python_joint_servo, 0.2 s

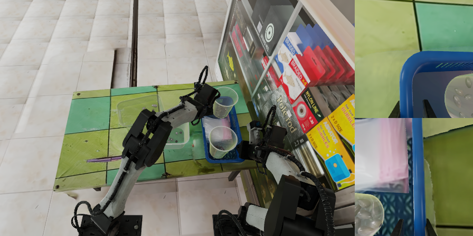R joints -20 76 31 -17 -24 -9, 284 -259 43, 54 23 -81, 1 -96 -27, 21. L joints -38 136 105 -21 -11 -39, 487 -116 37, 59 -22 -78, -1 -96 26, 21. Camera -80 17 825, 54 -2 -84, -1 -100 2
right.servo_j([-0.341, 1.323, 0.537, -0.298, -0.413, -0.161])
right.gripper.move(0.021)
left.servo_j([-0.670, 2.373, 1.824, -0.365, -0.196, -0.683])
left.gripper.move(0.021)

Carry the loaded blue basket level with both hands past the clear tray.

right.servo_j([-0.334, 1.355, 0.519, -0.270, -0.411, -0.143])
right.gripper.move(0.018)
left.servo_j([-0.667, 2.387, 1.835, -0.351, -0.192, -0.682])
left.gripper.move(0.018)
